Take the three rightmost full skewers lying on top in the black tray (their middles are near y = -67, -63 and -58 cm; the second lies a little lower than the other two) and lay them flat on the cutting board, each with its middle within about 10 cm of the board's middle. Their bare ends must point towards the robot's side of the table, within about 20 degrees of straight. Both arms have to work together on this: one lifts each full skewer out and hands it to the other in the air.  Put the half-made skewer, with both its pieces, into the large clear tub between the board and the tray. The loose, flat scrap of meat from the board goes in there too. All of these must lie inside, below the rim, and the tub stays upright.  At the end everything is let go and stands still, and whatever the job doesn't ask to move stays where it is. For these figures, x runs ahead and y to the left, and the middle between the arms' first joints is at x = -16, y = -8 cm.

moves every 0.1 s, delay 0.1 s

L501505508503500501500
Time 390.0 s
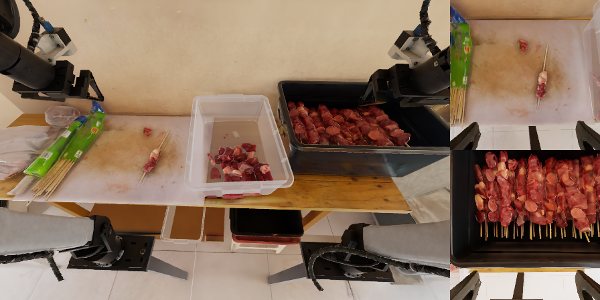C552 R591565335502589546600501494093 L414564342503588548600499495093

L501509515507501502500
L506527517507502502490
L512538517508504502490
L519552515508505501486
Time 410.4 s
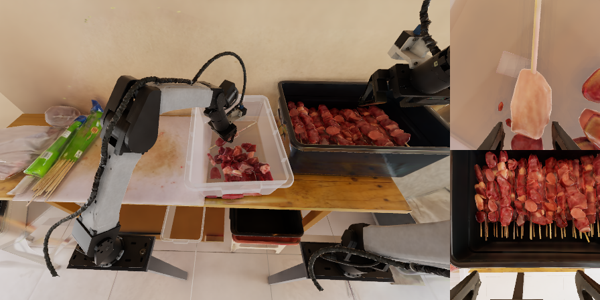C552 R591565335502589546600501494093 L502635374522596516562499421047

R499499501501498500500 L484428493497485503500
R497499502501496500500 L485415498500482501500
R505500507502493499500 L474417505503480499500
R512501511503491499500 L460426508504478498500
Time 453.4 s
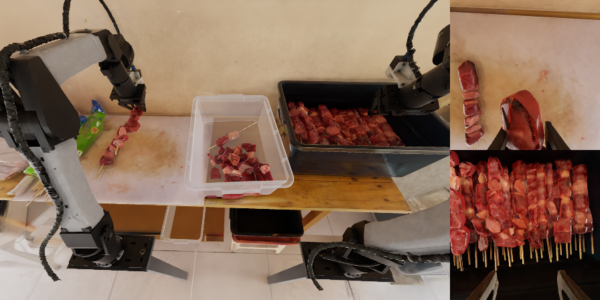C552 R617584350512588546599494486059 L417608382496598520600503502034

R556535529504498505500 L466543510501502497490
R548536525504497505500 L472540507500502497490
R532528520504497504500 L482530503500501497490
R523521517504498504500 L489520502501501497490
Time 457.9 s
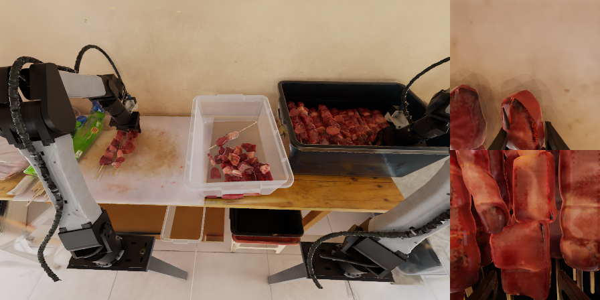C552 R638622348505594534599500484059 L404635384499598522600501501034

R497502500 L501509499
R497502499 L500505499
R497502499
R497502498
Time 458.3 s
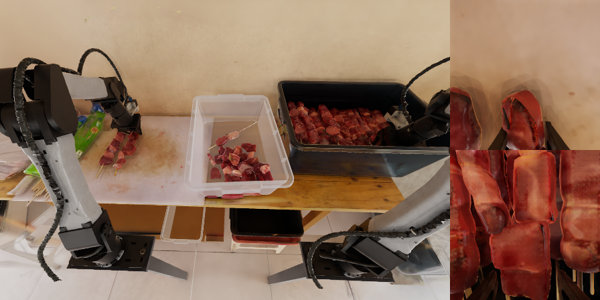C552 R638622348505594534599500485059 L404637384499598520600501502034

R498502498
R498502498
R498501498
R498501499
R498501499
R498501499
hold
R498501498499500501460 L501500498498500499517
R497501497499499501460 L501501495497500499517
R498497494498500501460 L502494493496500499515
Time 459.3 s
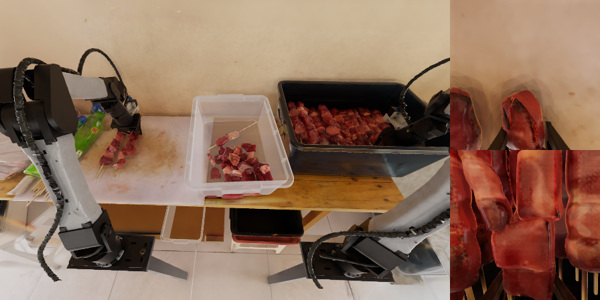C552 R637623348504594533599501485040 L404637383499598519600500502049

R499494490497500502460 L502488492496500499500
R500483491498500501461 L501474497
R500472493499500501461 L499463503501500500500
R502464496500500499490 L499460508503500501500
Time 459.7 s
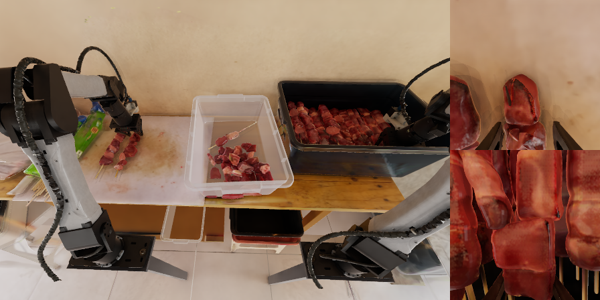C552 R637622347502595531599502485039 L405634382500599515600500502049

R505457502503500497490 L499463506504500501500
R507462505504500496490 L500471503503500501500
R508467507506499495490 L500477501503500500500
R508472508506500494490 L500481501503500500500
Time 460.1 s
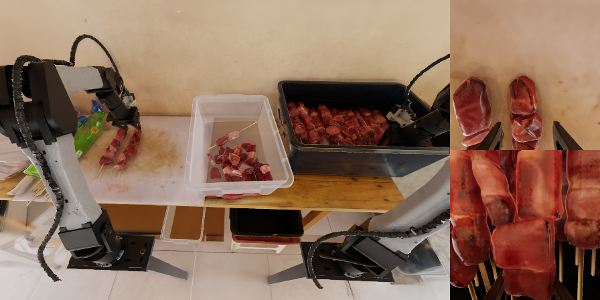C552 R636619345499596528599505485039 L404629384500599516600500502049

R509474509507500494490 L500482502503500500500
R509474509507500494490 L500482503504500501500
R509473509507500494490 L500482503504500501500
R509475509507500494490 L499484504504500501500
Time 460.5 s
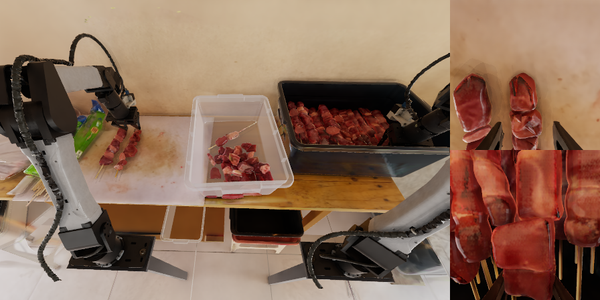C552 R636618345499596527599505485039 L405628383500599516600500502049

R508479508507500494490 L500489503
R506487506505500496490 L500496502
R505495504503500498490
R504501503 L501503499
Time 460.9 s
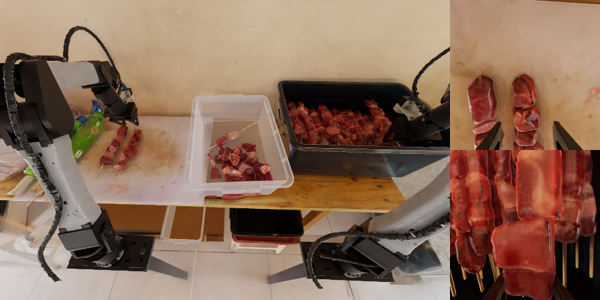C552 R637611346504595532599501486039 L404624384499598520600501502049

R503502503 L501502500
R501502503 L501502500
R500503502 L501502500
R499503501 L501502500
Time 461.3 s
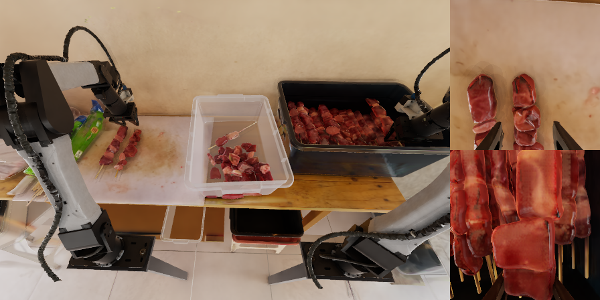C552 R638611347505594534599500486039 L404624384499598520600501502049

R499503501 L500502500
R499503500 L500502500
R499503500
R499503500
R499503500
R499503500
R499503500
hold
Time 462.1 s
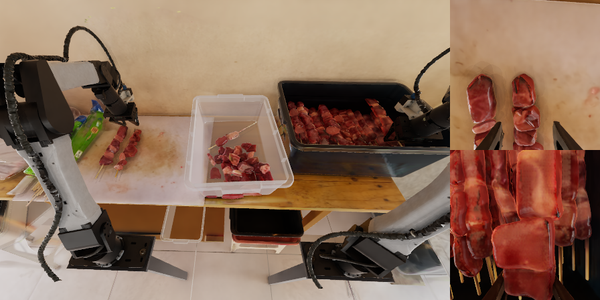C552 R638612347504594534599500486039 L404624384499598520600501502049

hold
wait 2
R495494495497501502490 L501496494497500499500
R491487490495501505490 L502490488494499499500
R488467496499499503490 L505475490496497498500
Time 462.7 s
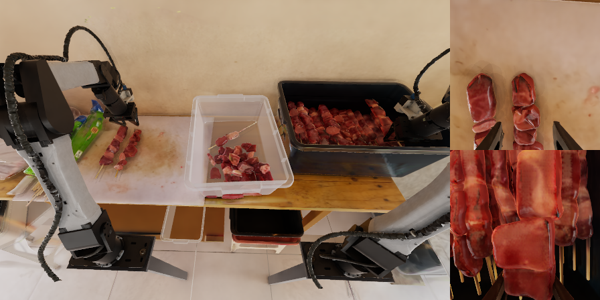C552 R638611347504594533599501486039 L405624384499598519600500502049

R487451502504498501490 L509464494498495497500
R471443503509496499490 L521453493502493495500
R455437500513493497490 L533446489505491493500
R437442492512493495490 L547445480506490491500
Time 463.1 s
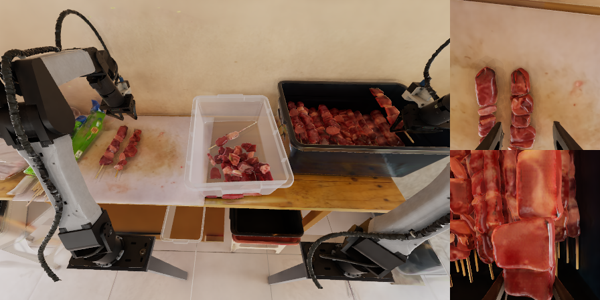C552 R635599348504593537599501488039 L407615384500598518600499506049

R429453485511493493490 L555445475507489489500
R423476479505495492490 L559449473507488488500
R425492476501498490490 L559458470505487488500
R430500476500500487490 L558463472504486488500
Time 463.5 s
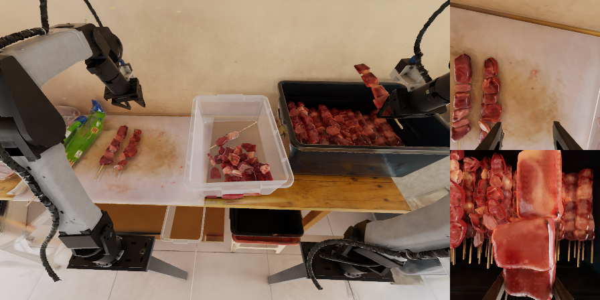C552 R610584346505588548600494500039 L425597378506596528599490513049

R435501476502502485490 L557465474504485488500
R439500478504503484490 L557466476505485488500
R441498480506504484490 L556466477506485488500
R442498482507504484490 L557467480506485488509
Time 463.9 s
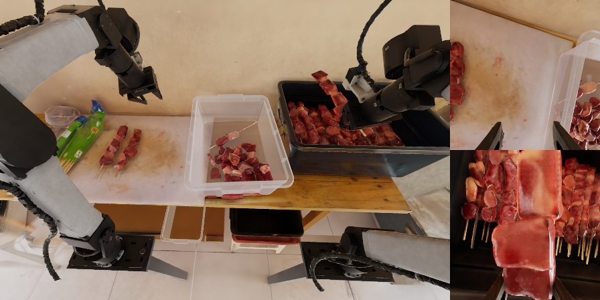C552 R581584339508587549598483514039 L445585371514593534596478520049

R443499481506504484490 L556467483507484489509
R444500481506503484490 L557467488508484489512
R445500483506503483490 L558466490509484489508
R443496487508502483490 L558467492509486489512
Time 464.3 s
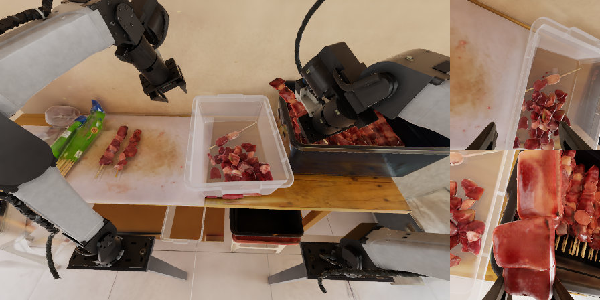C552 R553586332512585551592471527039 L467577364520589540591468527063

R441490490511500484490 L557470494509487490508
R447488493512500487490 L550479498507489492509
R455488495511500488490 L544488500505491494505
R472488499511502490490 L531494503504492496505
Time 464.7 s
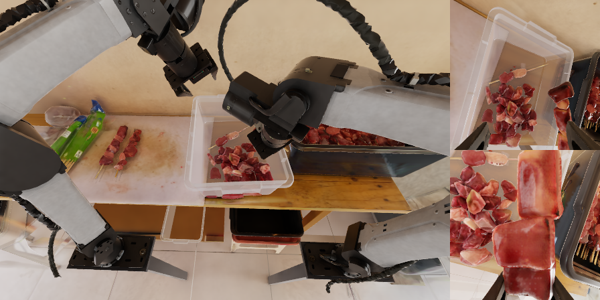C552 R524588326516583554583459537039 L489567359527583549585455529077

R484488502510502491490 L522495504503494497500
R500489505510503493490 L510496505503495498500
R508488506509503494490 L503498506502496499500
R512488507509504494490 L499500506502497500500
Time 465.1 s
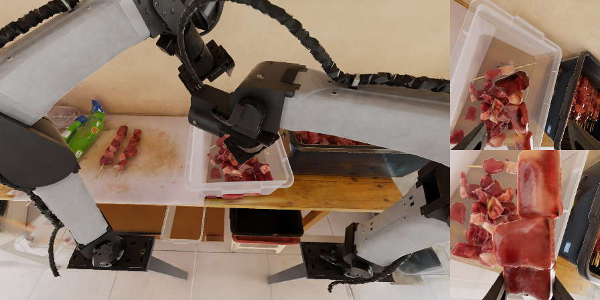C552 R517588325518581555582456537039 L495565359528581551582452531079

R512489507509503495490 L499501506502498501500
R511489507509503495490 L500501506
R511489507508502495490 L500500505
R510490506508502495490 L500501505
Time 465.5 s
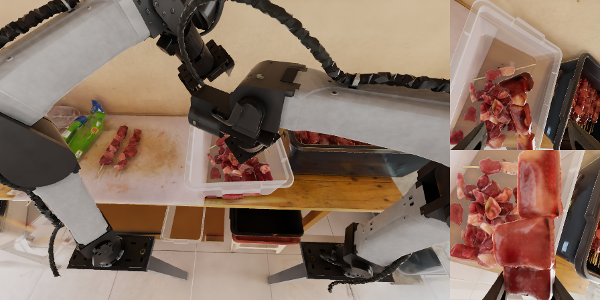C552 R518587325520580557582454535039 L494565359527581552582452532079

R508492506506502496490 L501500504
R506493505505501497490 L501499503
R504495503503501499490 L501500502
R502497502
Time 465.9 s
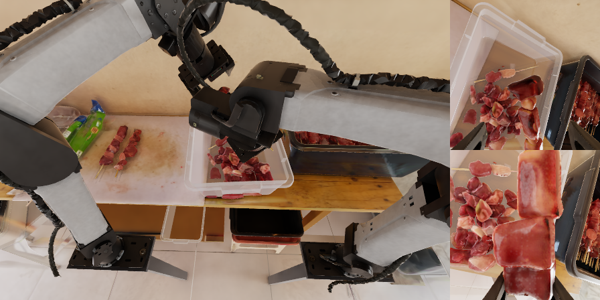C552 R520585327524576560580450532039 L495566360526581553582453532079

R500498501
hold
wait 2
L506504504501499498500
L512507509502499496500
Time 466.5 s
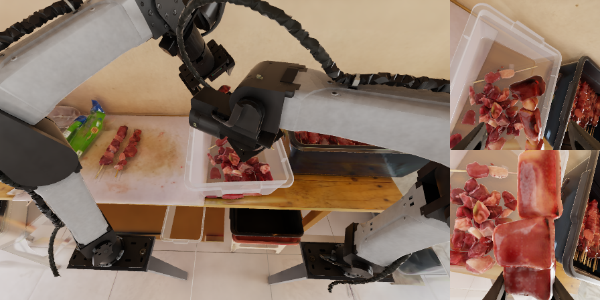C552 R520585327524576561580449532039 L495565360527580554582452532079

L516520511501499496500
L518534510498499499500
L517538509
L516534508
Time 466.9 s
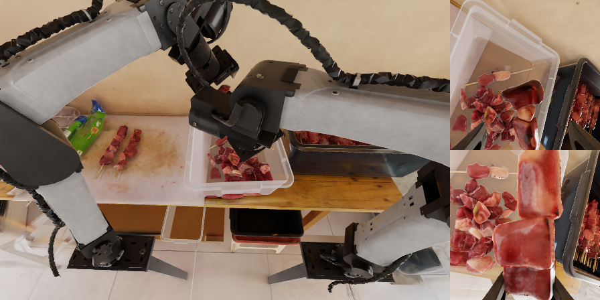C552 R520585327524576561580449532039 L499571363527579554580450532079

L511527506499500500500
L508522504499500500500
L506515503
L503511501
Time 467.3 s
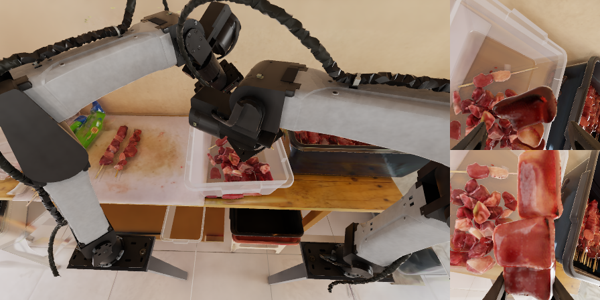C552 R520585327524576561580449532039 L502579365527580553581451533079

L502508499
L501507498
L500508497
L500508497
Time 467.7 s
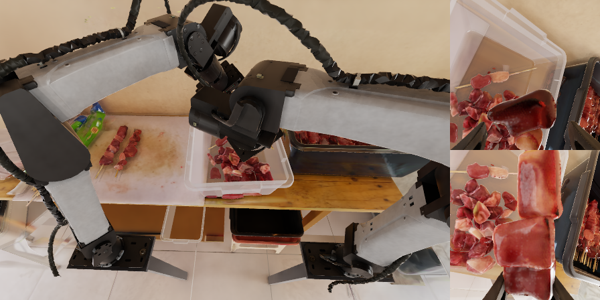C552 R520585327524576561580449532039 L502580366527580554580450533079

L500506497
L500502498
hold
hold
hold
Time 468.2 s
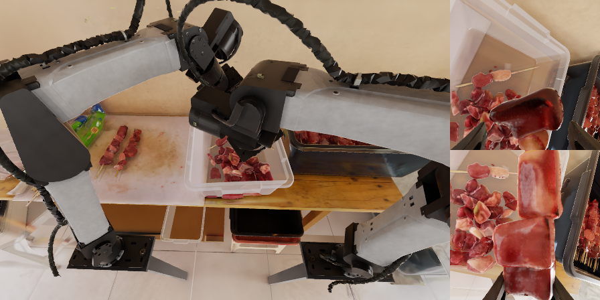C552 R520585327523576561580450532039 L503581365527581553581451533079

hold
hold
L499500500500500500460
L500500500500500500460
L500500500500500500460
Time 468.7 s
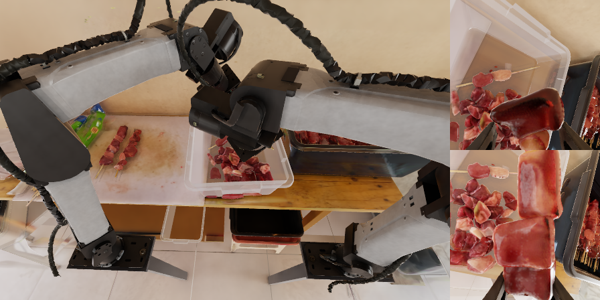C552 R520585327524576560581450531039 L502582365526581552581452534044

L501498500500500500460
L501498500500500500460
L501498500500500500460
L501498500500500500460
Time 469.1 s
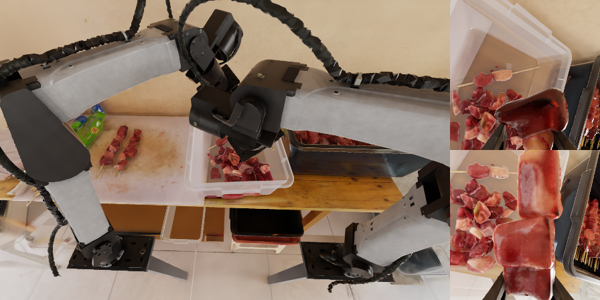C552 R520585327523576560581450531039 L502582365526581552581452534042

hold
hold
hold
hold
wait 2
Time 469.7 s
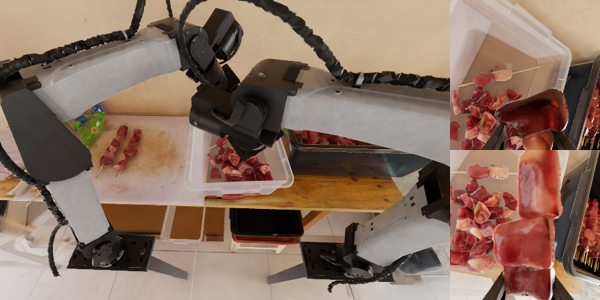C552 R520584327523576561581450531039 L502581365526581552581452534042

R503501499500500498536 L502499501501501499490
R507502497499501497536 L503498501501502499490
R509496490498502495531 L500504505500505501490
R511491483497503493500 L495509509499508502490
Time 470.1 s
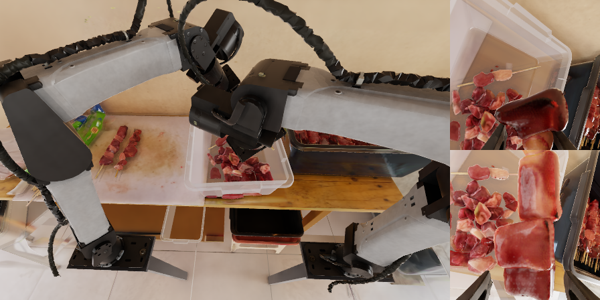C552 R520584327523576561581451531072 L503582365526581552581453534042

R496479476497500497500 L476514514497512507490
R482474473497497501500 L458516518495515511490
R507479484495501506505 L434515516493518516490
R540489496492506509505 L421514509491521519490
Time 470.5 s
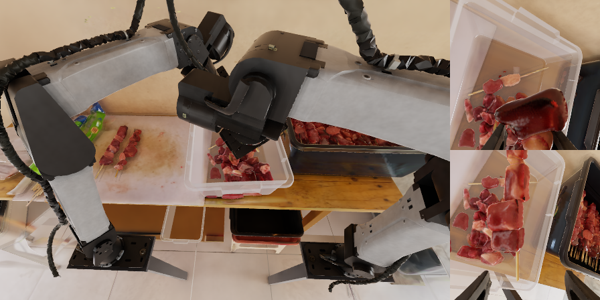C552 R514572321513576564584457533075 L492586371523585547588462527042

R570500507489510510507 L416510502490524520490
R579499511489510513500 L414506499490526520490
R572502512489507515506 L416502502492527520490
R563506513488504516500 L419499507494527519490
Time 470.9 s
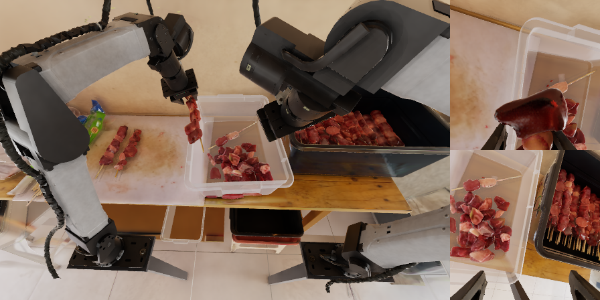C552 R538567325512580559594471520082 L468590375512593536597481516042

R560509515488504516506 L426507516497524516490
R558509517490505516500 L431519523498521514490
R550509516491505515505 L437539520499515510490
R543509515493504513500 L441553517500510506490
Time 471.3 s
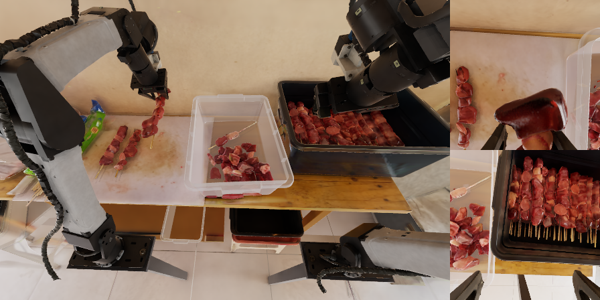C552 R568564332510584553599489499090 L440594382502595531600499498042

R527509512494501511500 L452566511499506503490
R517506512496499509500 L461567510500504500490
R503506509497497507500 L473558512502504499490
R495507506497495506500 L480552510502503498490
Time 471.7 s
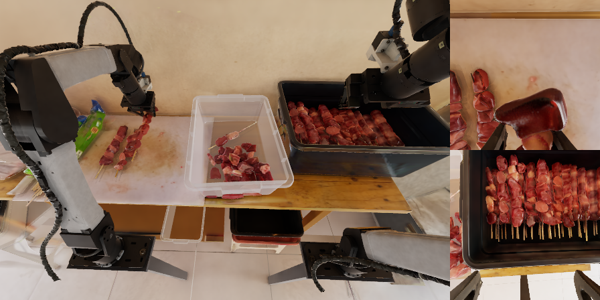C552 R579565334508586550600495492091 L426614382499597525600502497042

R492507504497495505500 L487539509503502498490
R493507504497496504500 L492530508504502498490
R494507504497497504500 L496525506504502498490
R494508503497498504500 L497526503502501498490
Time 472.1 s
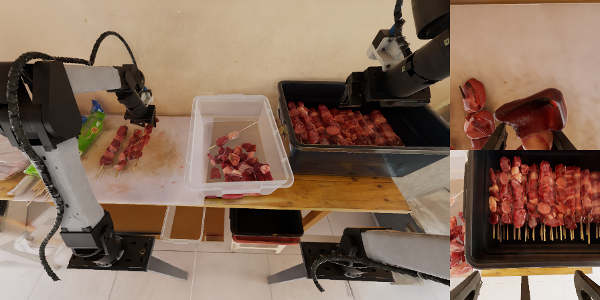C552 R579564335505586551600497495091 L422628384499597525600502495042

R495507503497499503500 L497526498500501498490
R497505501498499502500 L497527494498501498490
R498503500 L497519494
R499502499 L497511496
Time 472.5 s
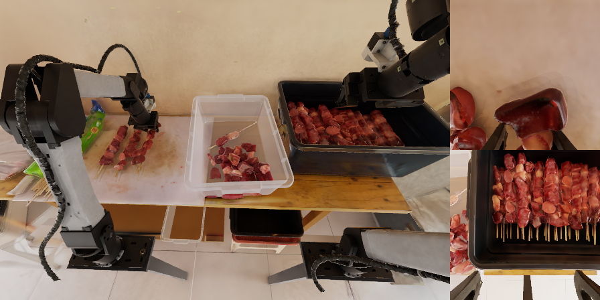C552 R577566336502587549600500496091 L422635384499597524600503494042

R500502499 L497504497
R501502499 L497503496
R501502499 L497503496
R501502499 L497502496
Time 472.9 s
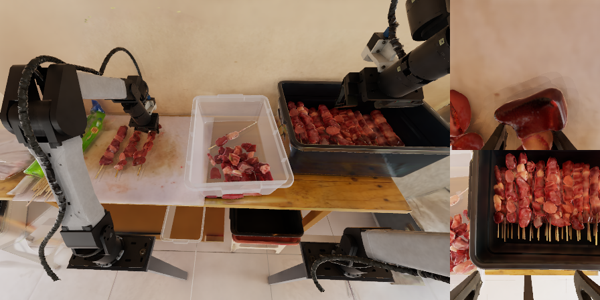C552 R577566336502587549600500496091 L422636384500597524600502494042

R500502499 L499500497
R501502499
R501502499 L501498499
L501497501
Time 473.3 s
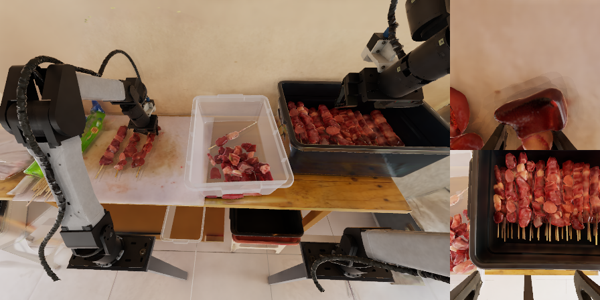C552 R577566335502587549600500496091 L422637383501597523600501494042

L500496501
L500496501
L500496501
L500497501
L500497501
L500497501
L500497501
L500497501
L500497501
L500497501
L500497501
L500497501
hold
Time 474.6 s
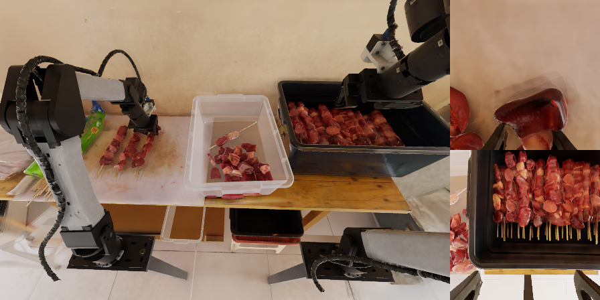C552 R577566335502588548600500496091 L422637383501597523600500494042

hold
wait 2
L500501497499499500517
L500502493497499500517
L500493490496500500516
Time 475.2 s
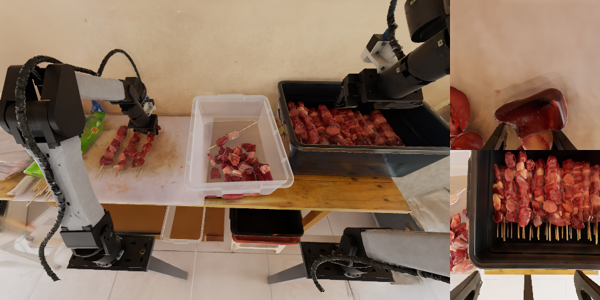C552 R577566335502588548600500496091 L422636383501597524600500494057

L500486487494500500500
L499465491499500499500
L498447496504501499500
L495437475508501499513
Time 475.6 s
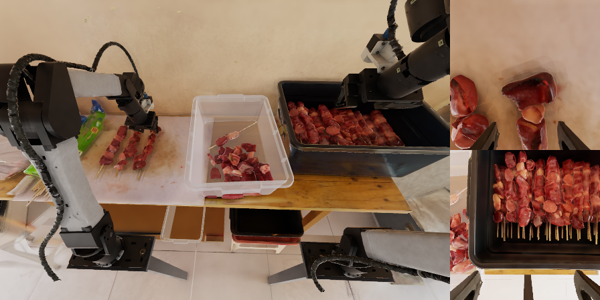C552 R577566335502588548600500496091 L422629381501597523600500494058

L491436454509501499513
L488445433508501498517
L488454426507501498511
L489465435507500498514
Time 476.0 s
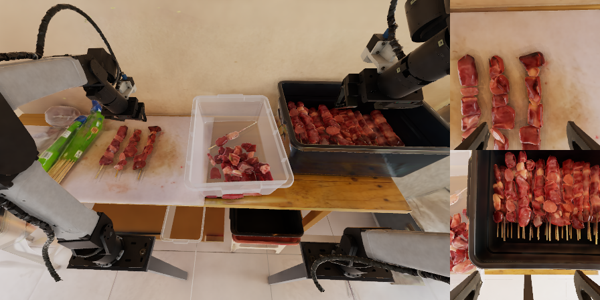C552 R577566335502588548600500496091 L418604368501592539600501495078

L491471445506500498509
L493482462504500499508
L495492474501501499500
L498505486498501499500
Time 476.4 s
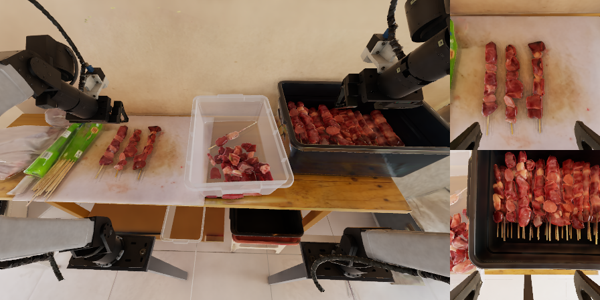C552 R577566335502588548600500496091 L414588351500585552600502497092

L500513494495502498500
L501515498495502498500
L501514500495501498500
L501514500496501498500
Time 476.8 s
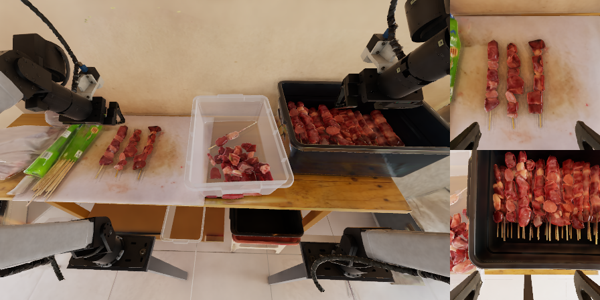C552 R577566335502588548600500496091 L414587349500585552600502497092

L501514500496501498500
L500513501496501499500
L500509502
L500504502
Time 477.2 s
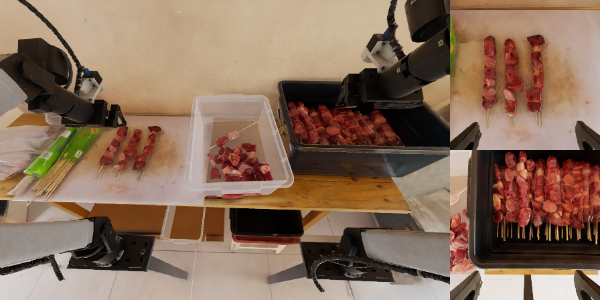C552 R577566335502588548600500496091 L414591349502587549600500496092

hold
hold
hold
hold
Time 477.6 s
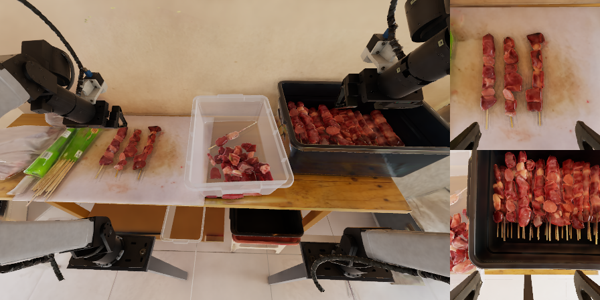C552 R577566335502588548600500496091 L414591349502588548600500496092

hold
hold
hold
hold
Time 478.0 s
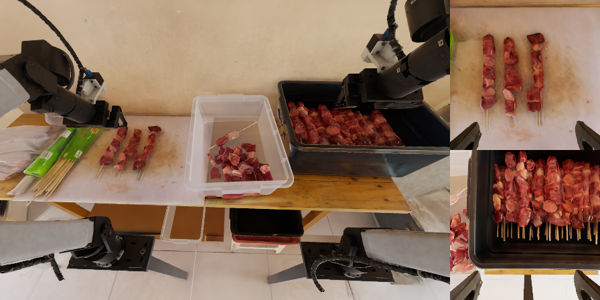C552 R577566335502588548600500496091 L414591349502588548600500496092

hold
hold
hold
hold
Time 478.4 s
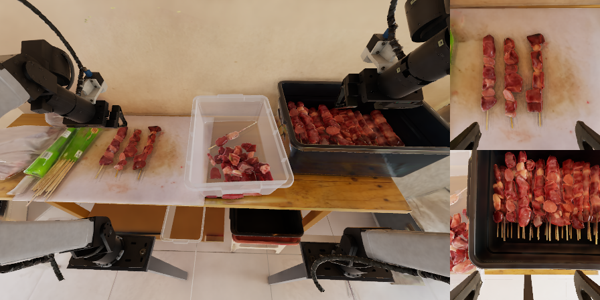C552 R577566335502588548600500496091 L414591349502587549600500496092

hold
hold
hold
hold
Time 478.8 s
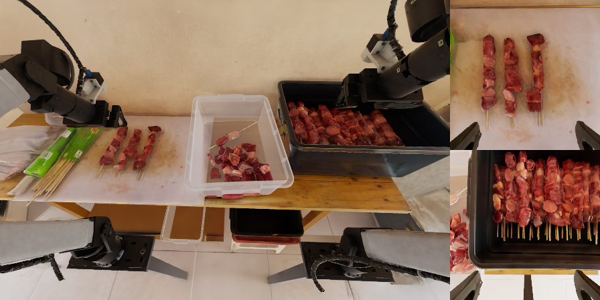C552 R577566335502588548600500496091 L414591349502587549600500496092

done
